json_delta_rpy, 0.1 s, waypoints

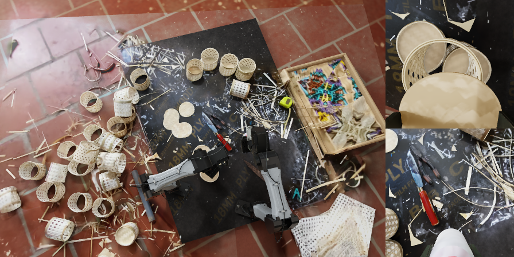R 305 -64 261, 49 27 -83, 48 -88 0, 32. L 136 86 236, 14 -6 -99, -39 -92 0, 86. Camera -30 97 1423, 25 8 -96, 29 -96 0

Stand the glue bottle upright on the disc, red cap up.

{"right": {"position": {"x": -0.3, "y": 0.1, "z": 0.5}, "rotation": {"roll": 0.1, "pitch": 0.0, "yaw": 0.2}, "grip": 0.23}, "left": {"position": {"x": 1.7, "y": 5.9, "z": -6.9}, "rotation": {"roll": 0.1, "pitch": -2.3, "yaw": 0.0}, "grip": 0.86}}
